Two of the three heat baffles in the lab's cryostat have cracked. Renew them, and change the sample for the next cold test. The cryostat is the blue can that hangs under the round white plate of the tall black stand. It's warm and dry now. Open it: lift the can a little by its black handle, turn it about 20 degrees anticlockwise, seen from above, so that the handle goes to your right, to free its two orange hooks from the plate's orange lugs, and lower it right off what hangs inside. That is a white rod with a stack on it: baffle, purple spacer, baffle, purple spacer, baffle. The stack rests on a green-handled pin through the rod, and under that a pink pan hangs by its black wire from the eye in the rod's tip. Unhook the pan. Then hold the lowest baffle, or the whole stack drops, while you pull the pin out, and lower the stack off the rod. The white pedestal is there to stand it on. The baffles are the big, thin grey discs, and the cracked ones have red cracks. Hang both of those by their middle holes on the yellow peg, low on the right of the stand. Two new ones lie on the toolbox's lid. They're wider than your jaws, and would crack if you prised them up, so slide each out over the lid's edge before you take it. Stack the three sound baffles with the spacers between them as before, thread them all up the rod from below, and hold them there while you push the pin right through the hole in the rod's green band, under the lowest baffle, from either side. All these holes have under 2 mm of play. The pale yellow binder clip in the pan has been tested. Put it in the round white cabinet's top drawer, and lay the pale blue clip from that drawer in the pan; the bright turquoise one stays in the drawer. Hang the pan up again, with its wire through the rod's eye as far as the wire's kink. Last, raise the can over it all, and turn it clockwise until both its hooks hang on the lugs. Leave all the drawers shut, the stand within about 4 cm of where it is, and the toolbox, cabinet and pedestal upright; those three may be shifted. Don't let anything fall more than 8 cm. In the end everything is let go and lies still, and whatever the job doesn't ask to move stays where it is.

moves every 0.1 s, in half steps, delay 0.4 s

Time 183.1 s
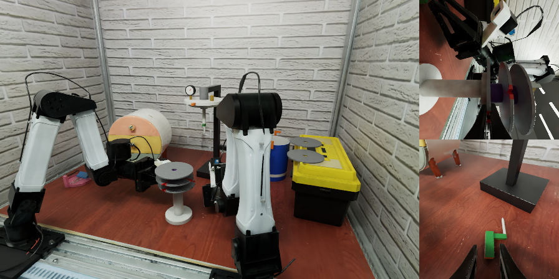C519 R505608423479540589597501523027 L469585401590502457503400501004

R506496436481484499500 L504504507
R502504435479484499500 L504504507
R500512436479484499500 L504504507
R497510433479484497500 L503504505
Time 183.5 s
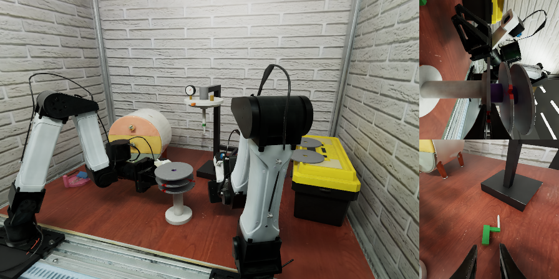C519 R509601418475543587596503527027 L469585401590501457501400500004

R495502431481484499500 L501504506
R494494436483486498507 L501504506
R494490444487486499507 L501504506
R493490448485486498509 L501504504
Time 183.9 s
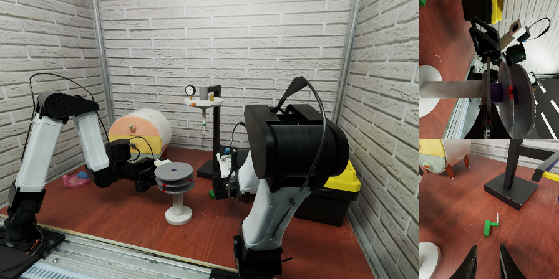C519 R511596412471545585595503531027 L469585401590501457501400499004

R491486451487486497505 L503502505
R487476450489486499500 L501502504
R486470446493486498500 L501502504
R485470450493488498505 L501502506
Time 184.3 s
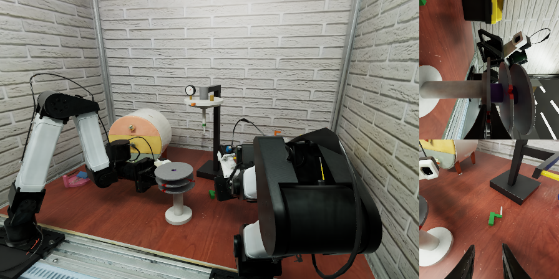C519 R511592404468548582593502536034 L469585401590501457501400500004

R486472454493488498505 L501502504
R484474454493488498508 L501502504
R481474451492488500505 L501504504
R475468453496486499500 L501504504
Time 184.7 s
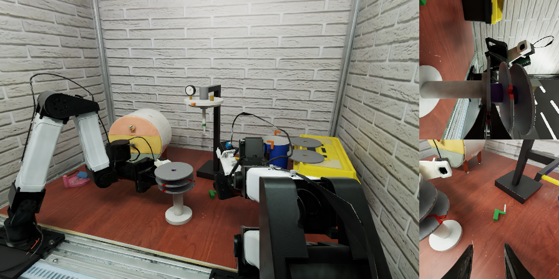C519 R511587398465549580592501540039 L469585401590501457501400500004

R472462454498484499500 L501502504
R472464462498484499500 L501502504
R475466467498488500500 L501502504
R471464474498488500500 L500502502
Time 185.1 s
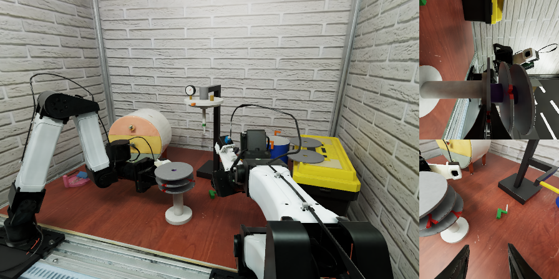C519 R510581393463550579590499543047 L469585401590501457501400500004

R467458477500488502500
R464458482500488502500
R466464488499490502500
R475478492494496501500
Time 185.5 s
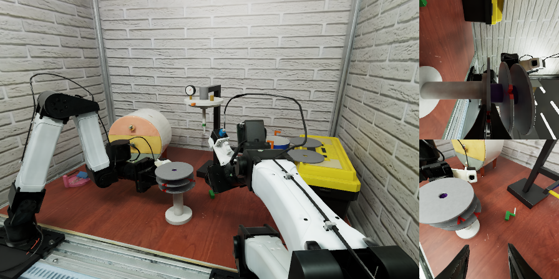C519 R505576388457550575586499551047 L470585402590501457501400500004

R481486497494498501500
R483486498496498501500
R485484500499498502500
R485482500500496502500
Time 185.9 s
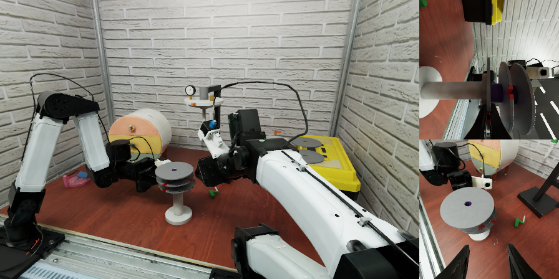C519 R498570385449549571581498559047 L470585402590501457501400500004

R485480500
R484480500501496504500
R484478500501496504500
R488478503
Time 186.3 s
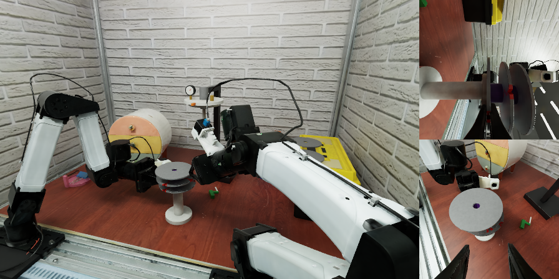C519 R495569384447551567578500562047 L470585402590501457501400500004

R490478502503498505500
R495480503505500505500
R497482505505502505500
R497482503505502505500
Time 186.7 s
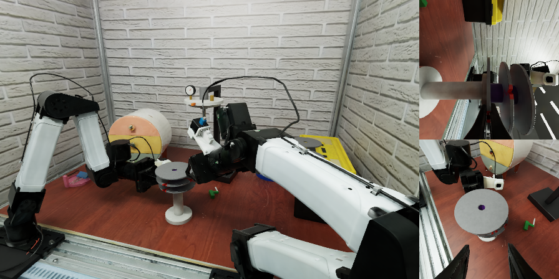C519 R493569384445553565576500565047 L470585402590501457501400500004

R497482505505502505500
R499482502505502505500
R499484504
R499486502
R500488500
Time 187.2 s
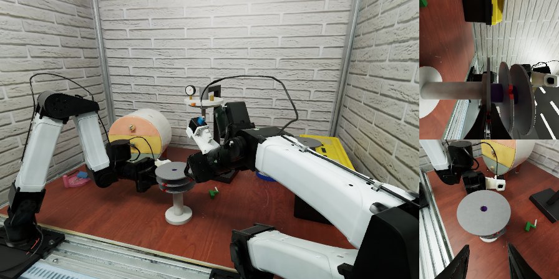C519 R492568384444553564576500565047 L470585402591501458501400500004

R500492500
R500496500
hold
hold
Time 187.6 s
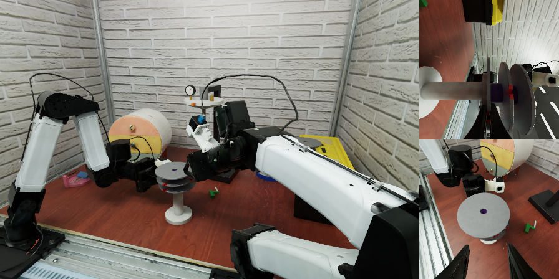C519 R492567384444551565576501565047 L470585402591501458501400500004

hold
L500502498500500500514
L500502500500500500512
L500502498500500500509
L499492496507504494500
L499492494507504494500
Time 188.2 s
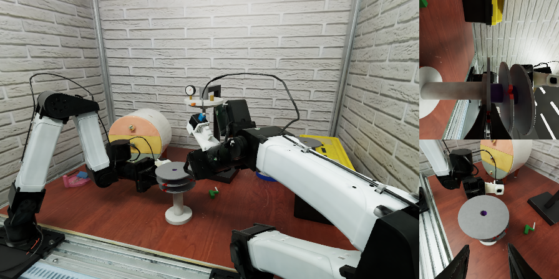C519 R492566384444550566576500564047 L470585402591501458502400500004

L499492496507504494500
L499492496507504494500
L499492496505504495500
L491492496505506495500
L483492498507506494500
L476492502505506497500
L472494503505506497500
L468494504505506497500
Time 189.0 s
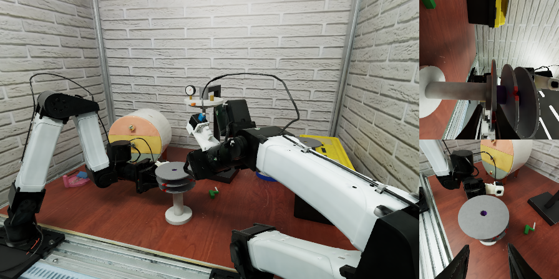C519 R491566384444550566576500565047 L470586402591502459504400503015

L468494504505506497500
L464492511503502497500
L459492517503500497500
L462484512502496500500
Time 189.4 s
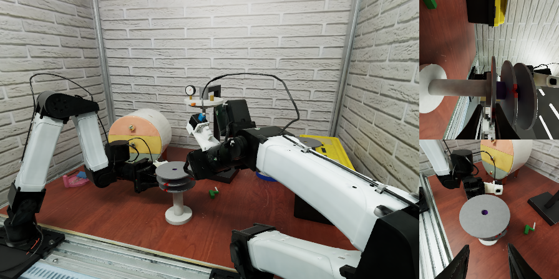C519 R491566384444550566576500565047 L468587403591502458503400502015

L466476503502496500500
L481456488502490500500
L488446486504482499500
L496440483504480499505
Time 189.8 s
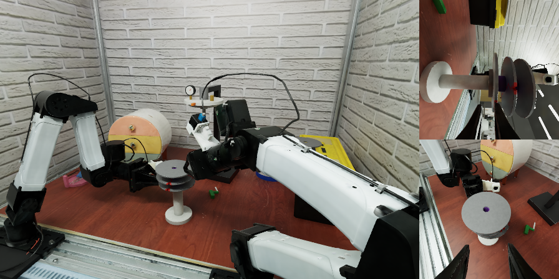C519 R491566384444550566576500565047 L463588406592502460504400504015

L497440480504480499505
L507446478503488497500
L512452476505496495500
L511470487
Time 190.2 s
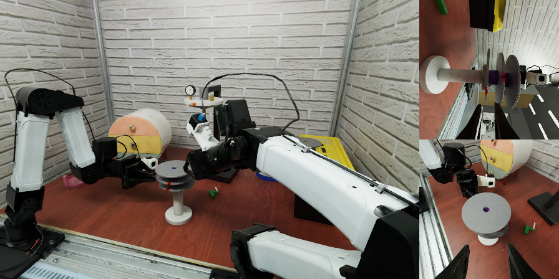C519 R491566384444550566576500565047 L459583405594503466505400504016

L507482494
L502484500
L501482498
L501482498
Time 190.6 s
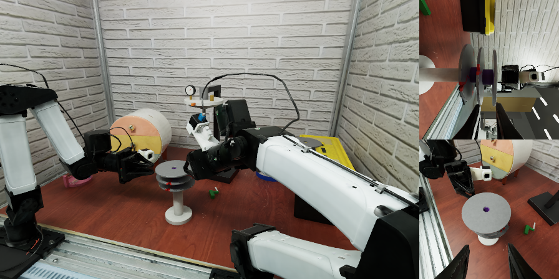C519 R491566384444550566576500565047 L460575401596502471503400501019

L501480496
L501482498
L501486498
L502494500
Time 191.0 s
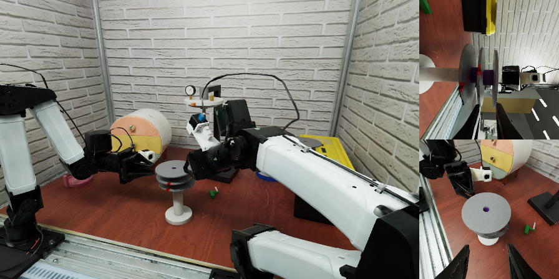C519 R491566384444550566576500565047 L460575401596503472504400502019

hold
hold
hold
L500496502
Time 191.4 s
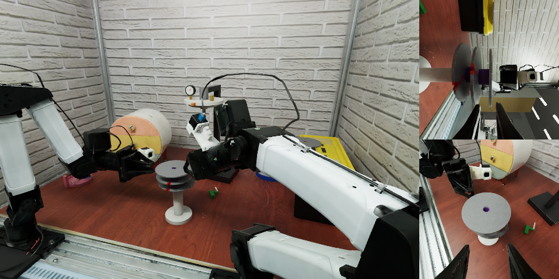C519 R491566384444550566576500565047 L460574401596502471502400501019

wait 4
L506498507
L513500511
L518500512
L520508507497498503500
L521514501495498503500
L520518499495498505500
L521518501495496505500
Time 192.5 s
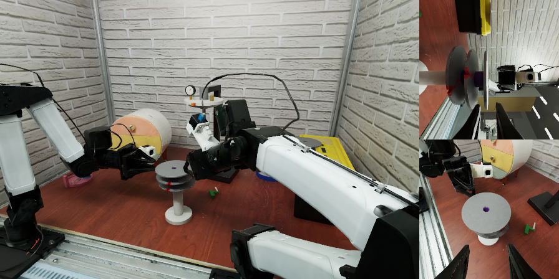C519 R491566384444550566576500565047 L461572402596501471500400499019

L521516501497496503500
L517516502497496503500
L515518500497498503500
L514512498
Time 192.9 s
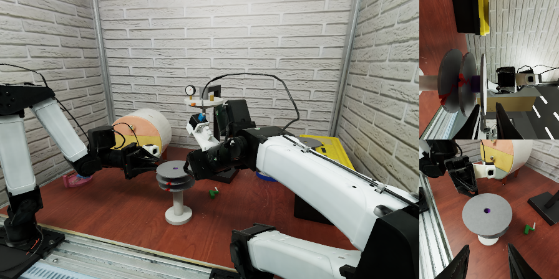C519 R491566384444550566576500565047 L464571401596500471500400499019

L514510498499500502500
L510510499
L507512502
L505516503
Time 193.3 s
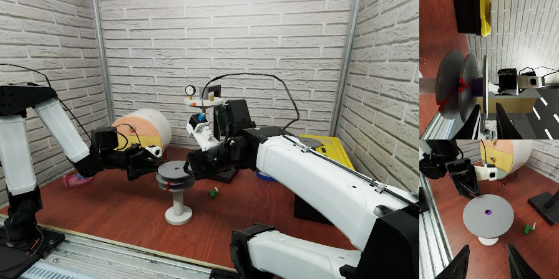C519 R491566384444550566576500565047 L466572401596501471501400500019

L502516501
L502516501
L502516501
L502514501
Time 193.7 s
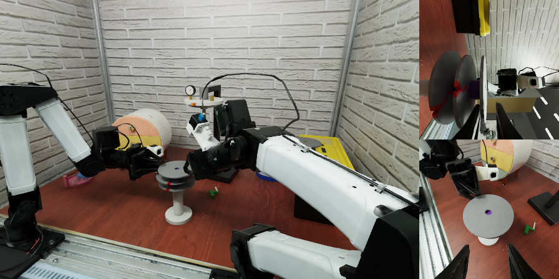C519 R491566384444550566576500565047 L468571400596501471500400499019

L502510500
L500504500
hold
hold
hold
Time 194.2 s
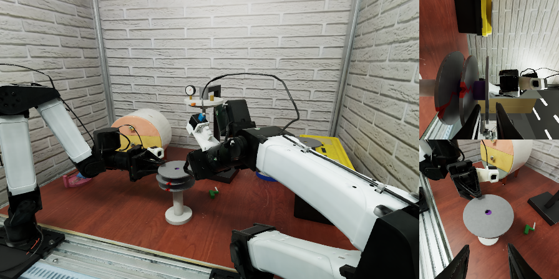C519 R491566384444550566576500565047 L468573400596501471502400500019

L500500500500500500492
L500500500500500500492
L500500500500500500495
hold
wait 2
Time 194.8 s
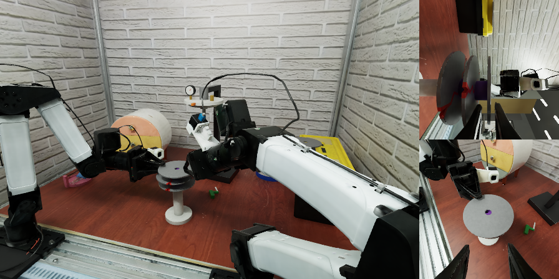C519 R491566384444550566576500565047 L468573400596502471502400501014

L502500500
L504500501
L506500500
L508500500
L508500498
L508500498
L508500498
L508498498
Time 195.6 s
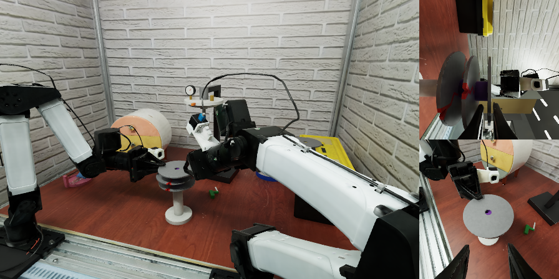C519 R491566384444550566576500565047 L468573400596502471502400501012

L506498500
L504498501
hold
hold
